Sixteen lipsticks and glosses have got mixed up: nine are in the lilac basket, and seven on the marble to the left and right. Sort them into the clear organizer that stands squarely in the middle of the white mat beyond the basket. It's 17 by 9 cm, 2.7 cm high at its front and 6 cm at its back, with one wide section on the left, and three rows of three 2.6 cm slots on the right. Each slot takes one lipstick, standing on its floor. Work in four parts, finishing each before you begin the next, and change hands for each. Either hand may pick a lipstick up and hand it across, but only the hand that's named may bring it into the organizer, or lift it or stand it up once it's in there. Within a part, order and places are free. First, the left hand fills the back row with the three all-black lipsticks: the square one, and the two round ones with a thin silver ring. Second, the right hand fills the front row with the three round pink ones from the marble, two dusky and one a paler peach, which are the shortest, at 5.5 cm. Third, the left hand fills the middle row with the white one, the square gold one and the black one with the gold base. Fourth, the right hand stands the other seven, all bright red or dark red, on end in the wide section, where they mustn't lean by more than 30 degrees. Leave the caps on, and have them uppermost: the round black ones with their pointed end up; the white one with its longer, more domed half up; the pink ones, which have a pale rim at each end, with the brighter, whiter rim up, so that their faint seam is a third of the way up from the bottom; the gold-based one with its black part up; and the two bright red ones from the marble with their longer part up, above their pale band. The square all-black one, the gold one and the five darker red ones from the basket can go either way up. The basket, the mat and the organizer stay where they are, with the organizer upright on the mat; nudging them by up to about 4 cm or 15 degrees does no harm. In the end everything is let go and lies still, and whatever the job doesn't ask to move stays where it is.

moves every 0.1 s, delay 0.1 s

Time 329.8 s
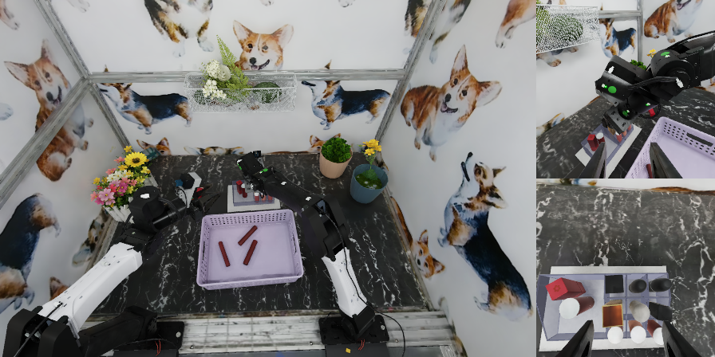C550 R488693412497579561600498507060 L457645369575511565565506424038

R539486488499519503500
R545487489499521504500
R539488490499518503500
R542490489499520503500
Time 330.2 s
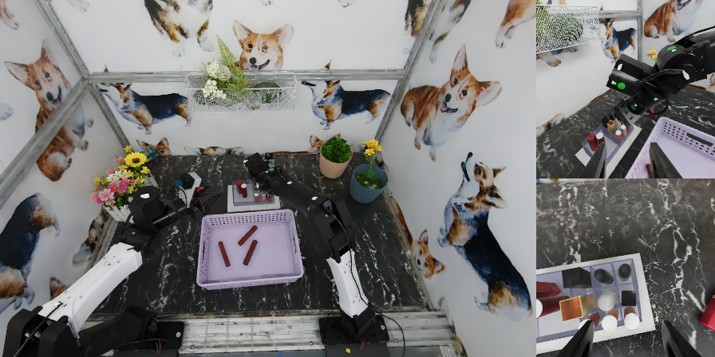C550 R497693409505581559600499493060 L457645369575511565565506424038

R543492488499521503500
R536493487499518502500
R540495487499519502500
R543496487499521502500
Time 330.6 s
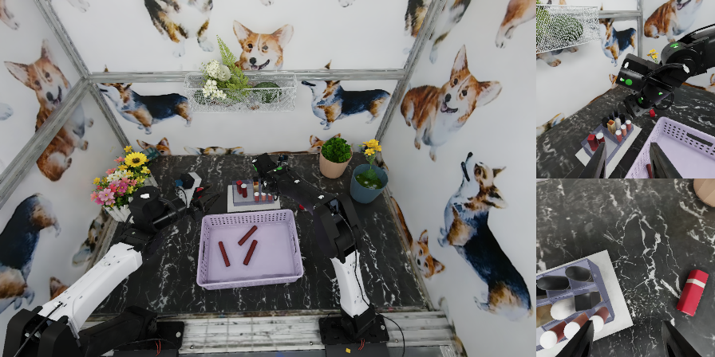C550 R509695407515583554596500473060 L457645369575511565565506424038

R537495488499518502500
R539497488499519502500
R537499488499519502500
R534501486499517501500
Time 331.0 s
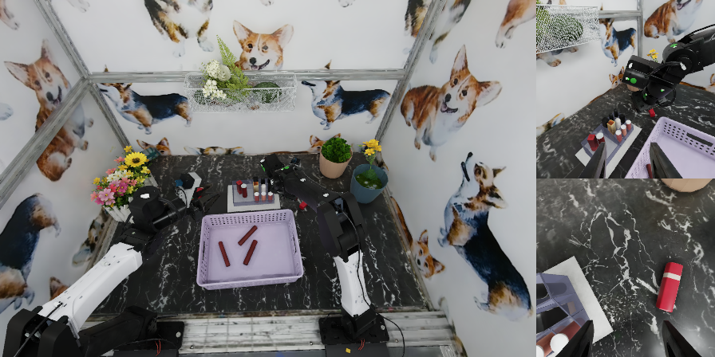C550 R519698405523585548591500458060 L457645369575511565565506424038

R531501488499516501500
R527501489500514501500
R523500490500513501500
R521500490500511500500
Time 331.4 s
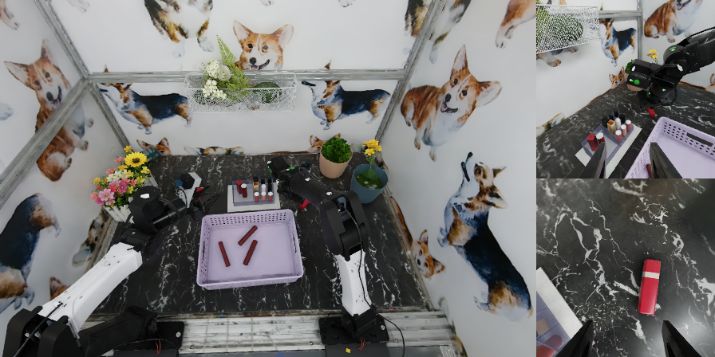C550 R526701403528586542584499446060 L457645369575511565565506424038

R517497492500509500500
R515499492500508500500
R514500492500508499500
R514503491499508499500
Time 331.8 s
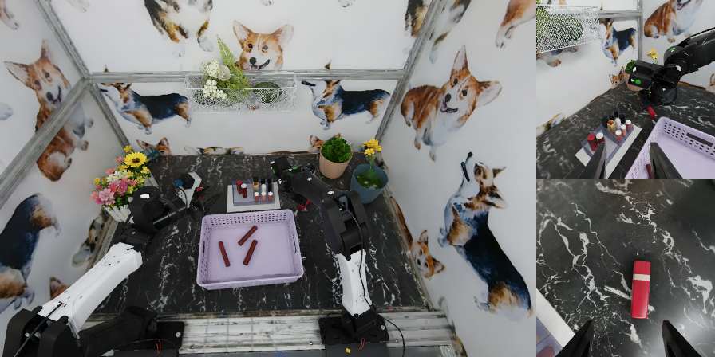C550 R529702403530587540580501440060 L457645369575511565565506424038

R515504491499507499500
R515506491498507499500
R514505491498506498500
R511503492498505498500
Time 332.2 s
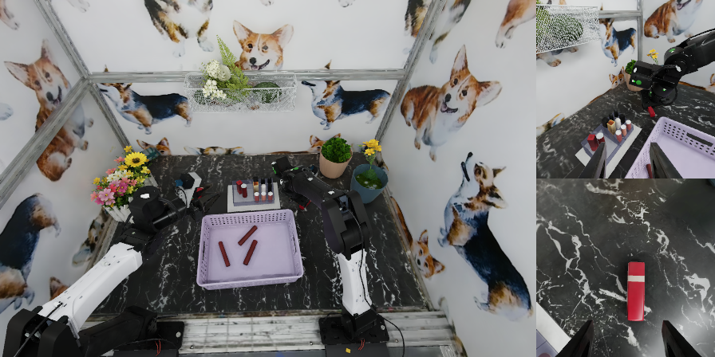C550 R530703403531587539577501436060 L457645369575511565565506424038

R509503492498503498500
R509503493498503498500
R508502493499503498500
R508502493498503498500
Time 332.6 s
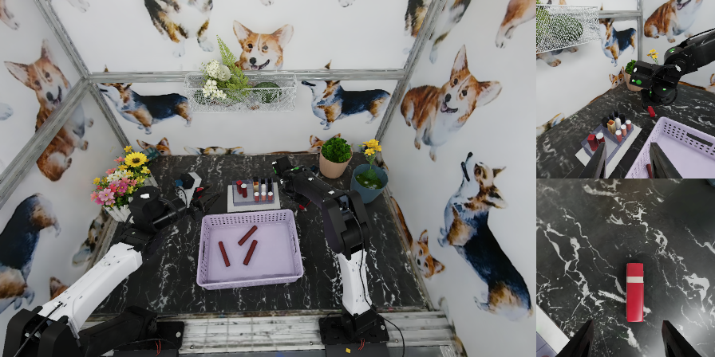C550 R531703403531587539576502435060 L457645369575511565565506424038

R508502494498502498500
R506500496
R504500497
R502499498
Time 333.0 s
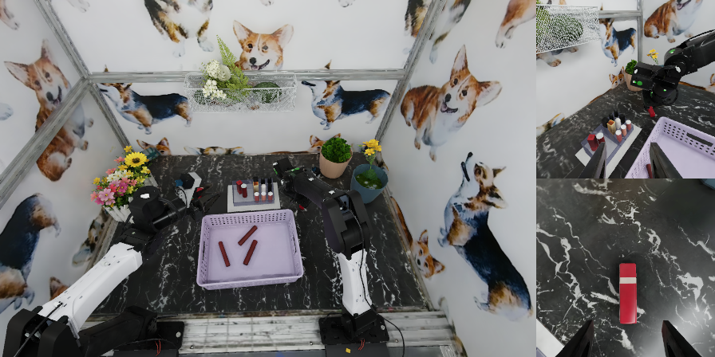C550 R533704401533587537575500434060 L457645369575511565565506424038

hold
R499497501
R499497501
R499497501
R499497501
R499497501
R499497501
R499497501
R499498501
R499498501
R499498501
R499498501
R499498501
R499498501
R499498501
R500502502
R501505503
R502512504
R504518505
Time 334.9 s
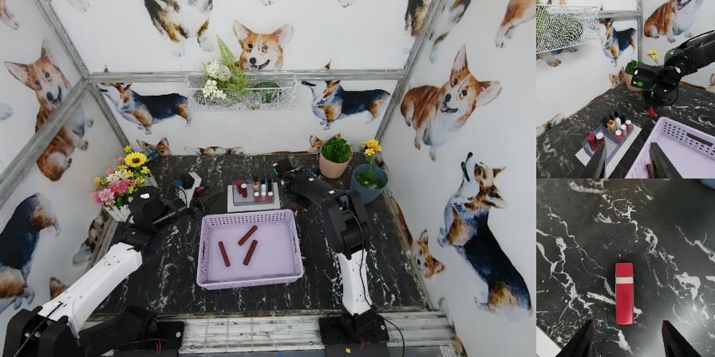C550 R533705401534587537575499434060 L457645369575511566565506424038

R506524505
R506527505
R504526504
R503527503
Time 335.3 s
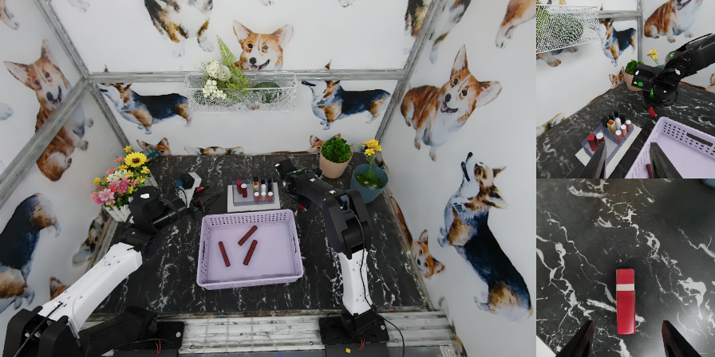C550 R534706403533586539574501433060 L457645369575511566565506424038

R503529502497499499500
R504530501496499499500
R504531500496499499500
R503530500496499499500
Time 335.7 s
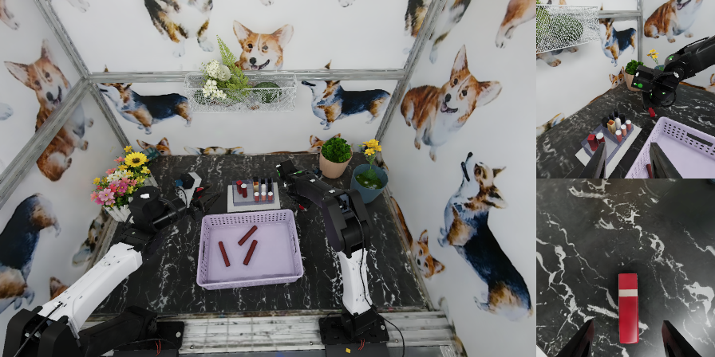C550 R535708404533586540574503433060 L457645369575511566565506424038

R503529499496499499500
R502528499496499499500
R503527499496500499500
R502526498496500499500
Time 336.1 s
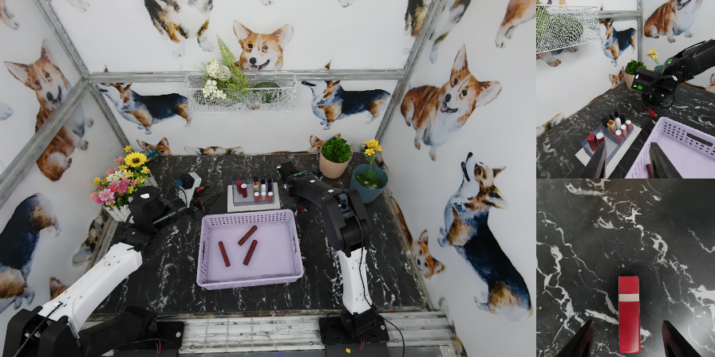C550 R535710405533586540574503433060 L457645369575511566565506424038

R502524498495499499500
R503523497495499499500
R503522497495499499500
R502522497496500499500
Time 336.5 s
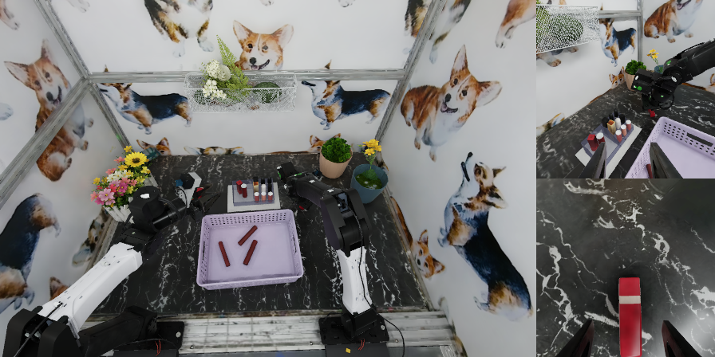C550 R535711405533586540574503433060 L457645369575511566565506424038

R501522497496500499500
R501519496496500499500
R501512497
R500504499
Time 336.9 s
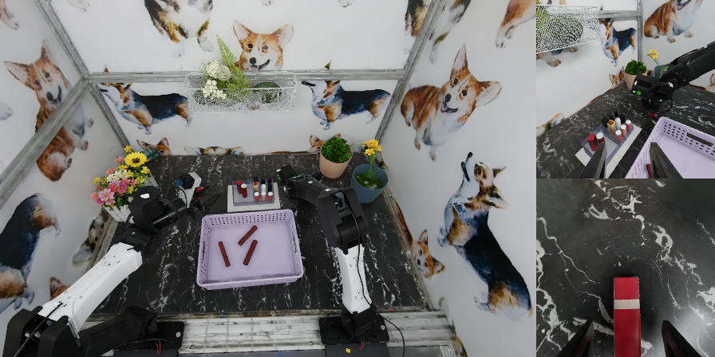C550 R536716404534586537574500433060 L457645369575511566565506424038

hold
R500499500500499501460
R500499500500499500460
R500499499500500500472
